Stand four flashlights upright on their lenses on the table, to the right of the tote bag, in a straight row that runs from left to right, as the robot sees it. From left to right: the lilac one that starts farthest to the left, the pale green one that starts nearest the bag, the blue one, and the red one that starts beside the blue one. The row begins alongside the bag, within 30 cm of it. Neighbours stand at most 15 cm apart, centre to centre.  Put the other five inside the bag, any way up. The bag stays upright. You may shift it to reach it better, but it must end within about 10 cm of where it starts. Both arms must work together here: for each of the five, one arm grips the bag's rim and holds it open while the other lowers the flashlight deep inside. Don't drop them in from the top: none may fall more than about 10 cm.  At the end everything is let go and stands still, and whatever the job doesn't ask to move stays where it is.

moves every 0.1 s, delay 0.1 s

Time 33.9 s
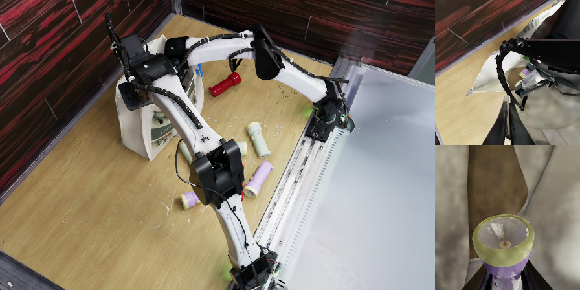C558 R458728435475596514407472525035 L449682403468584545587507549003

R505506498501500497490 L506508497497501496498
R505506498501500497490 L506507498498501497498
R505506499501500497490 L506507498498501497498
R505506499501500497490 L506508498498501497498
R505506499501500497490 L506508497497500496498
R505506499501500497490 L506508497497501496498
R505506499501500497490 L506508497497501496498
R505506499501500497490 L506508498498501497498
R504506499 L506507498498501497498
R504506500 L506508498497501496498
R503505500 L506508497497500496498
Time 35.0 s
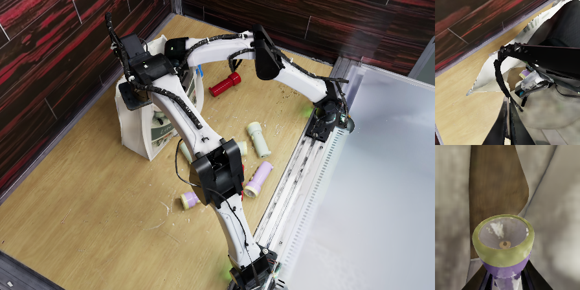C558 R459728435476596515407473524035 L449682403468584545587507549003

R503503500 L506508497497500496498
R502503500 L506507498498501497498
R502503500 L506507498498501497498
R502503500 L506508498498500497498
R502503500 L506508497497500496498
R502503500500501499520 L506508497497500496498
R502503500500501499520 L506508497497501496498
R502503500500500499518 L506507498498501497498
R502503500 L506507498498501497498
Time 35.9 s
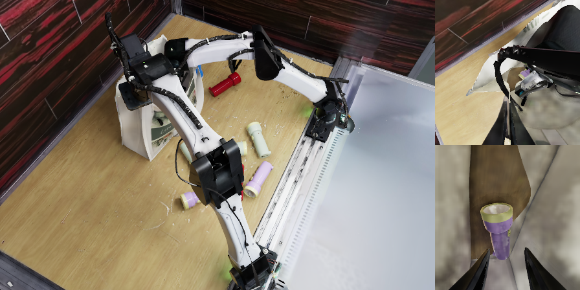C558 R459729435476596515407473525054 L449682403469584545587507549003

R502503500 L506508498497500497498
R502502500 L506508497497500496498
R505489495494496499500 L506508497497500496498
R508475491487491499500 L506508497497501497498
R508459489481488502500 L506507498498500497498
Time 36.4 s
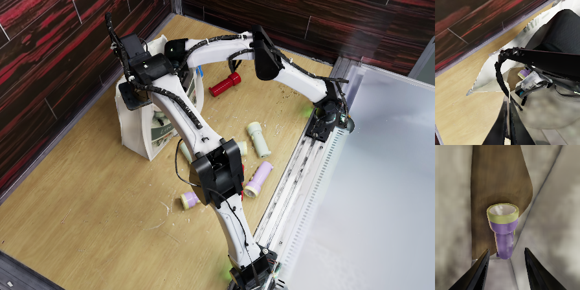C558 R460729434477596514406475524054 L449682403469584545587507549003

R505444487478486506500 L506507498498500497498
R500434492477487512500 L506508497497500496498
R496424493478488518500 L506508497497501496498
R494417494479490523500 L506508497497500496498
R490414494481492526500 L506507498498500497498
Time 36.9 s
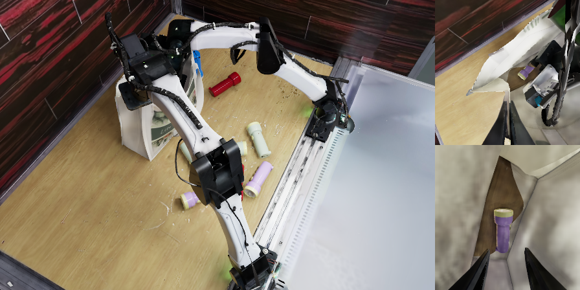C558 R460716432471595489405474519054 L449682403469584545587507549003

R492414495483494526500 L506507498498501497498
R494417496484496525500 L506508498498500497498
R504417495486497522500 L506508497497500496498
R512414494487498520500 L506508497497501496498
R528416489489499516500 L506508497497501496498
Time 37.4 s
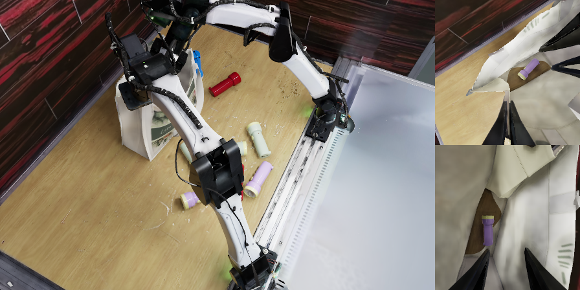C558 R458691433450582473414455522054 L449682403469584545587507549003

R540420484492499512500 L506507498498500497498
R548440480496498507506 L506507498498500497498
R550461478500497503506 L506508498497500497498
R549481477503497499500 L506508497497500496498
R533490482503498500500 L506508497497500496498
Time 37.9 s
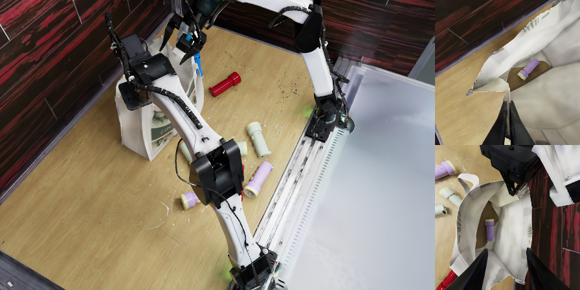C558 R473670428442575469418447524059 L449682403469584545587507549003

R530496485506498500500 L506508497497500497498
R532500488508498500500 L505507498498500497498
R536501485510497500500 L506508498498500497498
R526493488508497503500 L506508497497500496498
R525494489508496504506 L506508497497500496498
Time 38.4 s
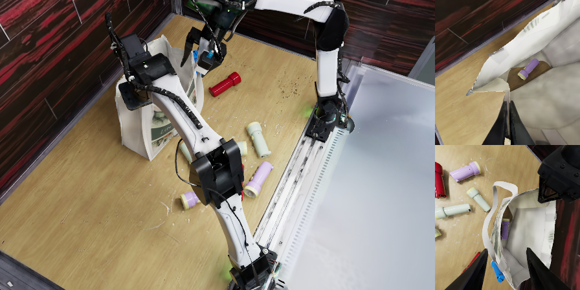C558 R487675420451583473413453516059 L449682403469584545587507549003

R526501491508496503506 L506508497497501496498
R533510488510495501500 L506507498498500497498
R523502491507495503500 L506507498498500497498
R521502490507495503500 L506508498498500497498
R521505491507495503500 L506508497497500496498
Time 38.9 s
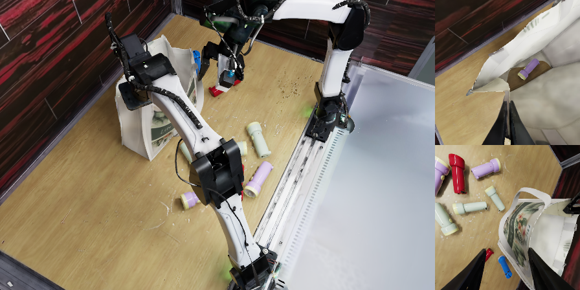C558 R498681414457587478410457506065 L449682403469584545587507549003

R529514489508495500500 L506508497497501496498
R522506491506495501500 L506508497497501496498
R520506492505496502500 L506508498498500497498
R521509493505496501500 L506507498498500497498
R529518491506496499500 L506508497497500497498
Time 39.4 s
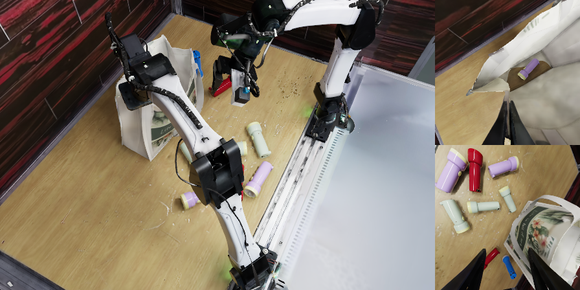C558 R508688409463591483408462496065 L449682403469584545587507549003

R521509492503497500500 L506508497497500496498
R520510493503498500500 L506508497497500496498
R520512493503498500500 L506508497497500496498
R527520492504498498500 L506507498498500497498
R520512492 L506507498498500497498
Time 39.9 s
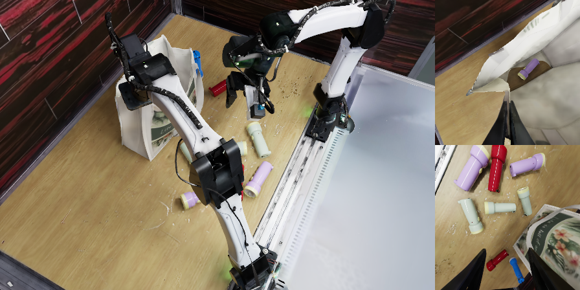C558 R519698406471595488405470487065 L449682403469584545587507549003

R518512493502499500500 L506508498498500497498
R518515493502499500500 L506508497497500496498
R525522492502498498500 L506508497497500496498
R519515493501498499500 L506508497497500496498
R516516494501499499500 L506507498498501497498
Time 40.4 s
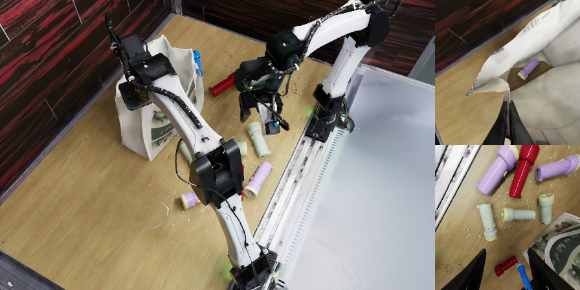C558 R529708402480598493404479481065 L449682403469584545587507549003

R515517493501499499500 L506507498498500497498
R518521493502499498500 L506508498498500497498
R516517494501499499500 L506508497497500496498
R510513495500500501500 L506508497497500496498
R506511496499501501500 L506508497497500496498
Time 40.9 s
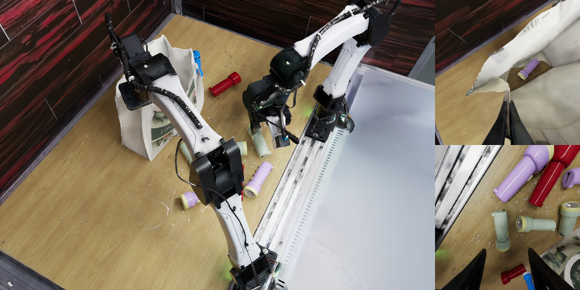C558 R537718400486599497404486477065 L449682403469584545587507549003

R503509496 L506508498498500497498
R502507497499501502500 L506507498498500497498
R502506497 L506508497497500497498
R502505497499500501500 L506508497497500496498
R502505498 L506508497497500496498
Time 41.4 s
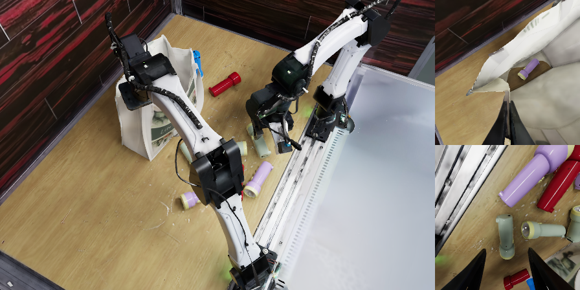C558 R539723399487599498404487477065 L449682403469584545587507549003

R502505498 L506508497497500496498
R503506498499500500500 L506507498498500497498
R502503498 L506507498498500497498
R500501498 L506508498498501497498
L506508497497500496498
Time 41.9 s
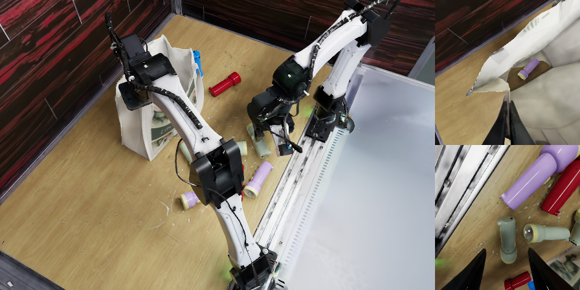C558 R540725398487599498404487476065 L449682403469584545587507549003

L506508497497500496498
L506508497497500496498
L506507498498500497498
L506507498498501497498
L506507498498500497498
L506508497497500496498
L506508497497500496498
R497514500500498500491 L506508497497500496498
R494528500500497500491 L506508498498500497498
R494527500500497500495 L505507498498500497498
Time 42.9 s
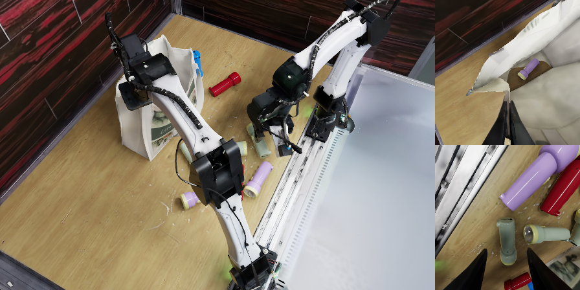C558 R540727398487599498404487476059 L449682403469584545587507549003

R493527498499497501500 L506508497497500497498
R490525495497498502500 L506508497497500496498
R491526496498498502500 L506508497497500496498
R491525497 L506508497497500496498
R491514497498499502460 L506507498498500497498
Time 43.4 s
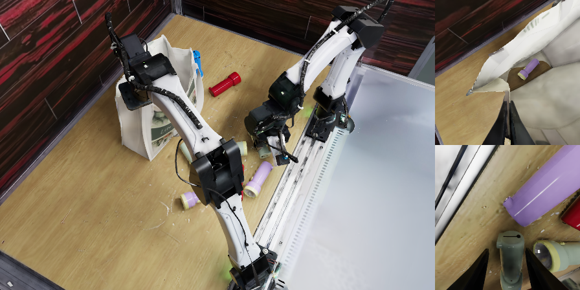C558 R540739398489599499404489474056 L449682403469584545587507549003

R492506497498499502460 L506507498498501497498
R494501498498499502463 L506508498498500497498
R496501500499499501466 L506508497497500496498
R497501500499499501466 L506508497497500496498
R497501500499499501466 L506508497497500496498
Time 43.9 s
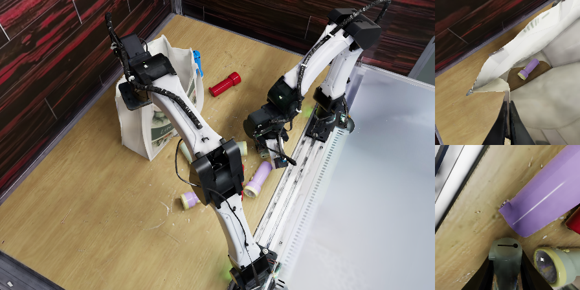C558 R539742398488599498404487474036 L449682403469584545587507549003

R501482506499500502490 L506507498498501497498
R505462510499502504490 L506507498498500497498
R508442519499505507490 L506508498497500497498
R510429526499507509490 L506508497497500496498
R503425531499511510490 L506508497497500496498
R499427534499513509490 L506508497497501497498
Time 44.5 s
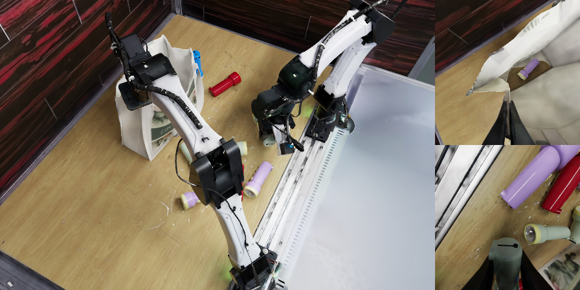C558 R540725401478597493405477479036 L449682403469584545587507549003

R488430531499514508490 L506507498498500497498
R479432526498513509490 L506507498498500497498
R470434520496511510490 L506508497497500496498
R464437515496509511490 L506508497497501496498
R459440510495506510490 L506508497497500496498
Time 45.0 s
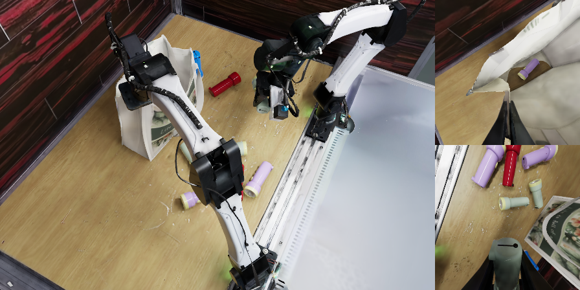C558 R532697410463592493407462498036 L449682403469584545587507549003

R455441504493503510490 L506508498498500497498
R453440501492501510490 L506507498498501497498
R453440499490500511490 L506508497497500497498
R453439496488498510490 L506508497497500496498
R454440494486498508490 L506508497497501496498
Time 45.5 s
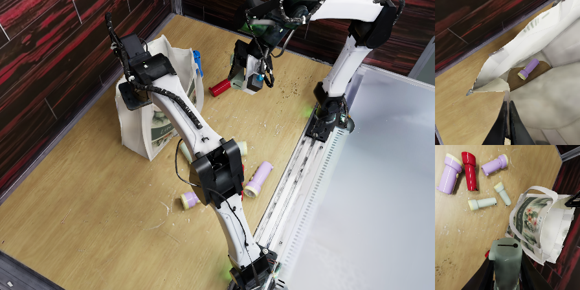C558 R512675412450586487413451510036 L449682403469584545587507549003

R451444494482497507490 L506508497497501496498
R450450494478497505490 L506507498498500497498
R454467498477497503490 L506507498498501497498
R458480499477496502490 L506508498497500497498
R468490499479496501490 L506508497497500496498
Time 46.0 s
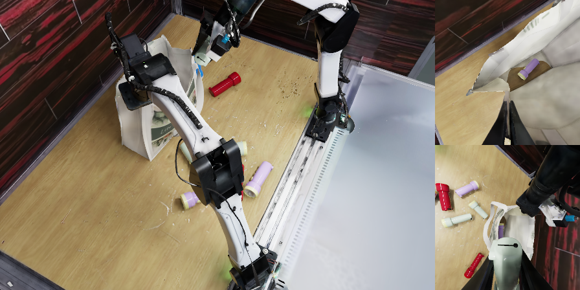C558 R490656413442576469418447522036 L449682403469584545587507549003

R468495501479496503490 L506508497497500496498
R465498504480496505490 L506508497497500497498
R460499507480496507490 L505507498498500497498
R465498504485497507490 L506508498498501497498
R465503505486496506490 L506508497497500496498
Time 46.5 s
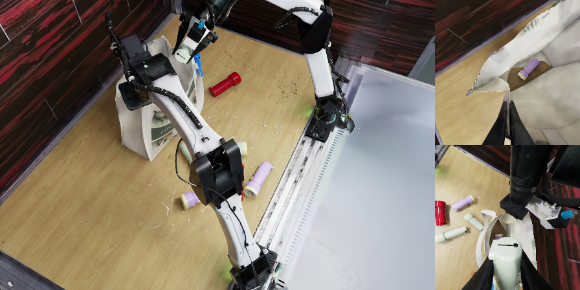C558 R478659416444568452417455532036 L449682403469584545587507549003

R465505506487496507490 L506508497497500496498
R462508510487496508490 L506508497497500496498
R467505511490498508490 L505507498498500497498
R471512510493498505490 L506507498498500497498
R474518509495498503490 L506508498498500497498
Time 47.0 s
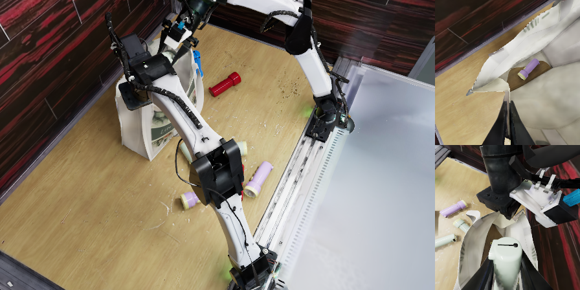C558 R466667420445561443417458536036 L449682403469584545587507549003

R473524510496498502490 L506508497497501496498
R476530513501500499490 L506508497497500496498
R481533513505501497490 L506508497497500496498
R487521510506500499490 L506508498498500497498
R493523510510502497490 L506507498498501497498
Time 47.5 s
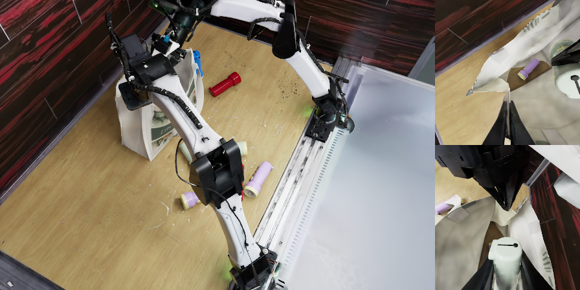C558 R459681423449564442414466538036 L449682403469584545587507549003

R496527510513503494490 L506508497497500497498
R498536512517504491490 L506508497497500496498
R499546512520505488490 L506508497497500496498
R500536510516503490490 L506508497497500496498
R501535512518504491490 L506507498498501497498
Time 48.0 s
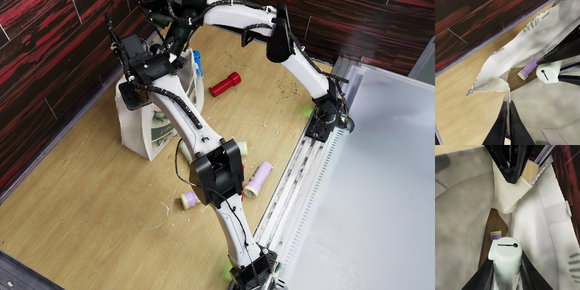C558 R458694426456578456412471537036 L449682403469584545587507549003

R501536515520505491490 L506507498498501497498
R500527514517504493490 L506508498498500497498
R501535513518505491490 L506508497497500496498
R501543514520506490490 L506508497497500496498
R501532514517506493490 L506508497497501496498
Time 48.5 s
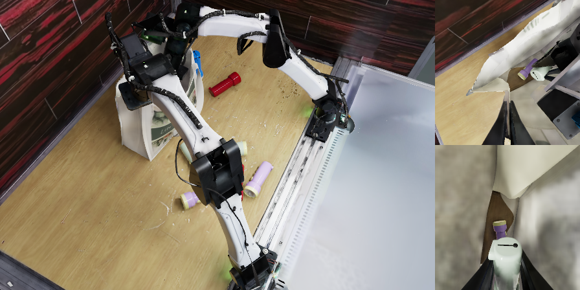C558 R460706428464590474410474535036 L449682403469584545587507549003

R500533514517506494490 L506507498498500497498
R497530516517507496490 L505507498498500497498
R495530516518507496490 L506508498497500497498
R494522513513505498490 L506508497497500496498
R495521512512505498490 L506508497497500496498
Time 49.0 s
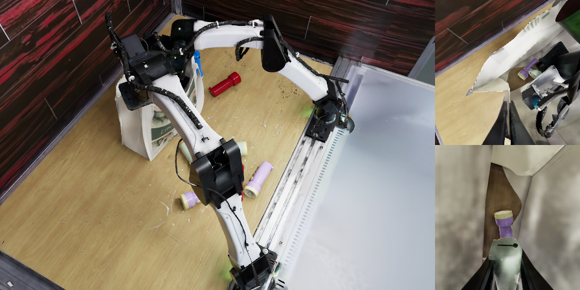C558 R461718431473596494409476535036 L449682404469584545587507548003

R496517512511505499490 L506508497497500497498
R496516512511505499490 L505507497498500497498
R496517509509504499490 L505507497498500497498
R496516508508503499490 L506508497497500496498
R497515508508503499490 L506508496497500496498
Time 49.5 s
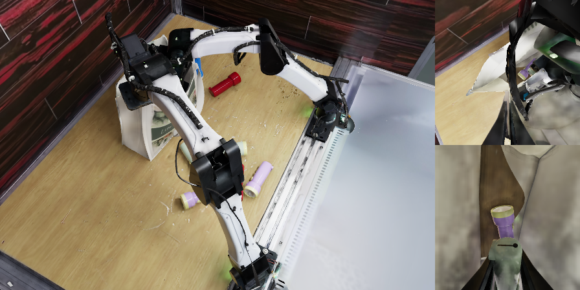C558 R461723433475597505410475536036 L449682404469584545587507548003

R497515508508503499490 L506508496497500496498
R497514508508503499490 L505508497497500497498
R497513507506502499490 L505507497498500497498
R498510506505502500490 L505507497498500497498
R498507505503502500490 L505508497497500497498
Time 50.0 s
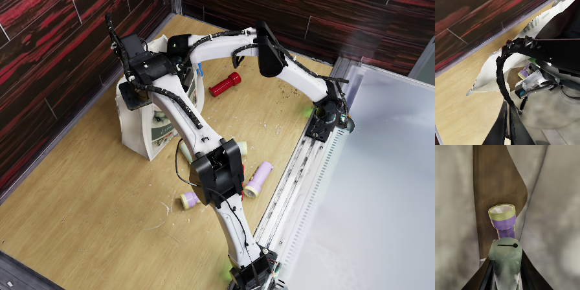C558 R461727434476597511411474536036 L449682404469584545587507548003

R498505505503501500490 L505508496497500496498
R498501504 L505508496497500496498
R498501504 L505508496497500497498
R498501504 L505507497497500497498
R498501504 L505508497497500497498
R498501504 L505508497497500497498
R498501504 L505507497497500497498
R498501504 L505508497497500497498
R498501503 L505508497497500497498
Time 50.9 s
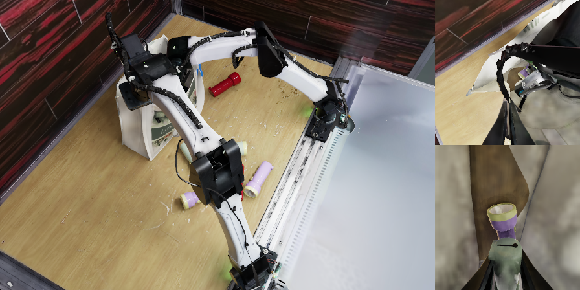C558 R461728434477596513411474537036 L450682404469584545587507548003

R498501502 L505507497498500497498
R498500501 L505507497497500497498
R498498500 L505508496497500497498
R498497500 L505508496497500496498
R498497500 L505508497497500497498
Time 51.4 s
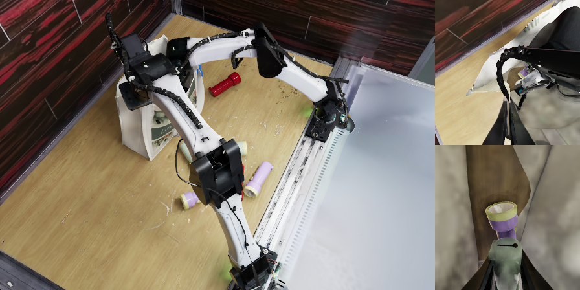C558 R461729435478596514411474537036 L450682404469584545587507548003

R498497500 L505508497497500497498
R498497500 L505508497497500497498
R498497499 L505508497497500497498
R498498500 L505508496497500497498
R499499500 L505508496497500497498
L505508496497500497498
L505508496497500496498
L505508496497500496498
R499500500500500500520 L505508496497500497498
R499500500500500500520 L505508497497500497498
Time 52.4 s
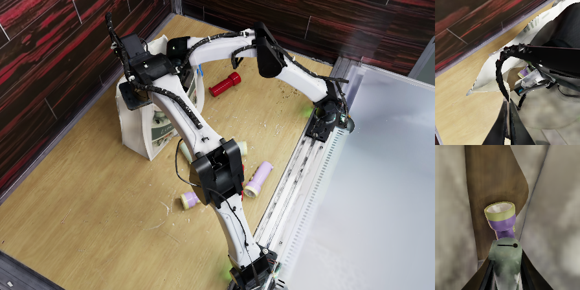C558 R461728435477596514411473537036 L450682404469584545587507548003

R499500500500500500518 L505507497497500497498
R501502499 L505508496497500497498
R502503499 L505508497497500497498
R502503499 L505508497497500497498
R504492495495493499500 L505508496497500497498
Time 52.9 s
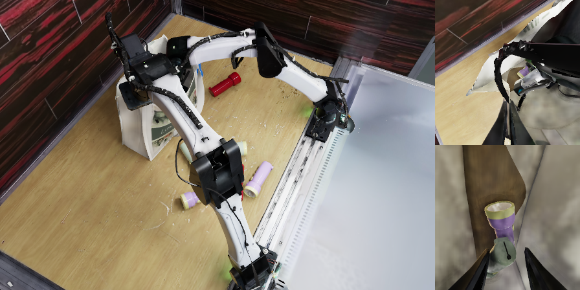C558 R460727435476596514411472537054 L450682404469584545587507548003

R506480491490486498500 L505508496497500497498
R506467488486481500500 L505508496497500497498
R505455486482478503500 L505508496497500496498
R505453490480480507500 L505508496497500496498
R505449491479482510500 L505508496497500497498
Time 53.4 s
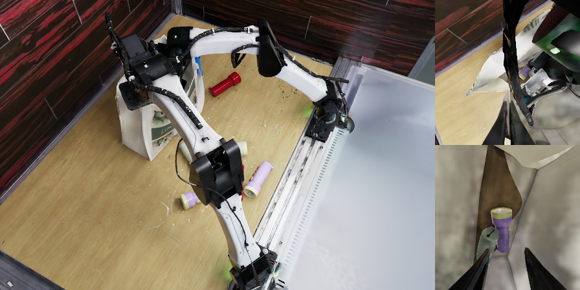C558 R459719432472596500407473525054 L450682404469584545587507548003

R501440491478486515500 L505507497497500497498
R496428491478489520500 L505507497497500497498
R494416491479492524500 L505508496497500497498
R493409493479495527500 L504507497498500497498
R495427493485496521500 L505507497497500497498
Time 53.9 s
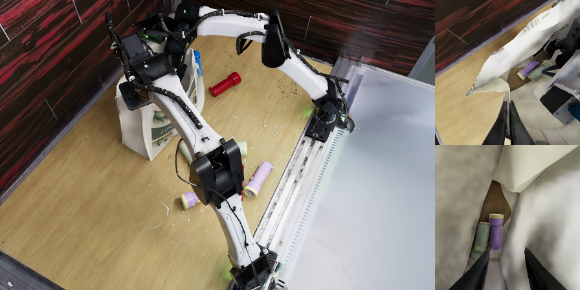C558 R458704432460588475409465521054 L450682404469584545587507548003

R504426492487498519500 L505508496497500497498
R513426489489499516500 L505508496497500497498
R530424483491501511500 L505508497497500497498
R544423478493502508500 L505508496497500496498
R539444482494502504505 L505508496497500497498
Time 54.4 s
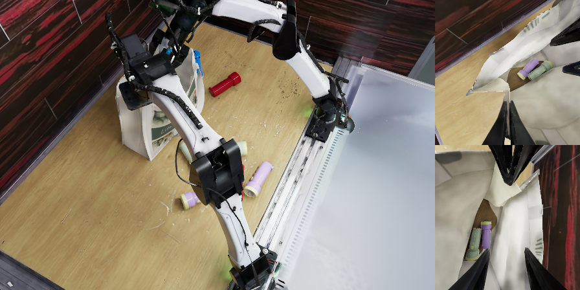C558 R460681430445576467417451525054 L450682404469584545587507548003

R540467479496502499505 L505508496497500497498
R539489476497503493500 L505508497497500497498
R543501473499504490500 L505508496497500497498
R535496480500504493500 L505508496497500497498
R536494482501505494500 L505508496497500496498
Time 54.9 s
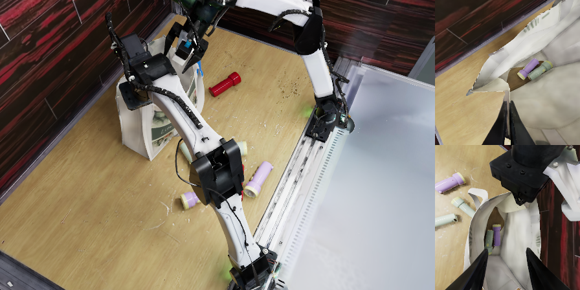C558 R474672421447578467415454527059 L450682404469584545587507548003

R536496483502506495500 L505508496497500496498
R541505480502506492500 L505508496497500497498
R534503483502505494500 L505507497497500497498
R531504484502505494506 L505508497497500497498
R532508485502506494506 L505508496497500497498
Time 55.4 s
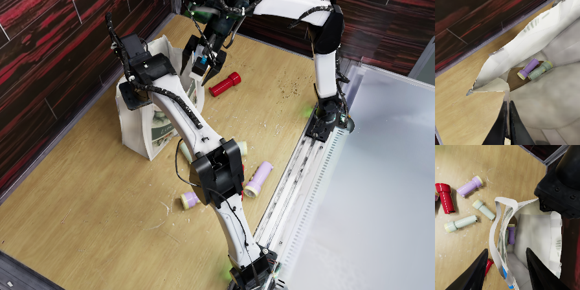C558 R486674411454584471412462528060 L450682404469584545587507548003

R537513482502506492500 L505507497497500497498
R531508485502505494500 L505508497497500497498
R528507486502506495500 L505508496497500497498
R530511486502506494500 L505507497497500497498
R535517484502506492500 L505508496497500497498
